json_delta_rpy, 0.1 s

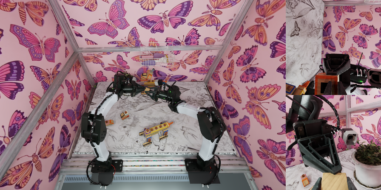R 419 33 273, 34 94 6, 93 -33 -14, 31. L 428 58 282, 22 -94 -24, 9 -23 97, 8. Camera -121 59 908, 62 1 -79, -1 -100 -2

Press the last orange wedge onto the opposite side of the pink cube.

{"right": {"rotation": {"roll": 0.0, "pitch": 0.1, "yaw": 0.1}, "grip": 0.00}, "left": {"grip": 0.23}}
